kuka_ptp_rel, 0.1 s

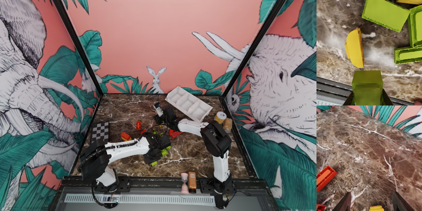R joints 40 117 75 9 1 -1, 434 61 114, 64 53 -55, 64 -77 1, 56. L joints -61 89 58 -58 0 -84, 126 77 79, 0 -1 -100, 40 -91 1, 31. Camera -113 53 894, 63 0 -77, 1 -100 1

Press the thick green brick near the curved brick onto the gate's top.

R: GRIP(54.7)
L: PTP_REL {A1 2.21, A2 -2.32, A3 -1.12, A4 -1.09, A5 -0.05, A6 0.61}
L: GRIP(0.0)
